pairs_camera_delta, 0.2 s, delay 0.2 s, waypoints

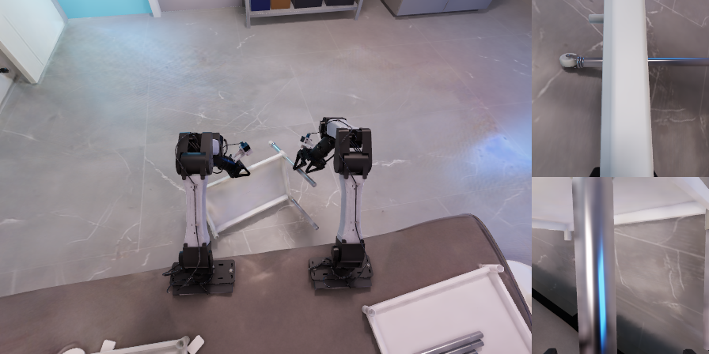R 150 -33 1098, -55 60 58, 79 17 59, 71. L -85 -21 1156, 70 31 65, 44 53 -73, 24. Camera 1266, 0 -54 -84

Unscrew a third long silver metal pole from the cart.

R: position x=-16 y=+0 z=+3 rotation rx=+0.5 ry=-0.5 rz=-0.9 grip=-40 | L: position x=-1 y=+8 z=+5 rotation rx=+0.0 ry=-1.1 rz=+1.1 grip=-24
